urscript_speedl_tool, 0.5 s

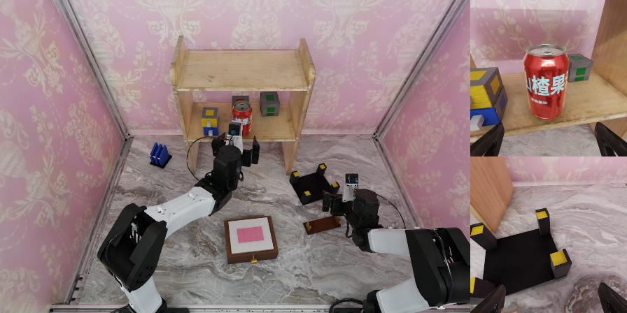R 356 808 496, -5 47 88, 100 4 3, 95. L 9 611 581, 18 9 98, 98 0 -18, 95. Camera 883, 0 77 64, 100 1 0

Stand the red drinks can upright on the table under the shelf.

speedl(in_tool([0.000, 0.000, 0.000, 0.00, 0.00, 0.00]), a=5) # right
rq_move(0) # right
speedl(in_tool([-0.006, -0.009, 0.082, -0.01, 0.01, 0.00]), a=5) # left
rq_move(0) # left
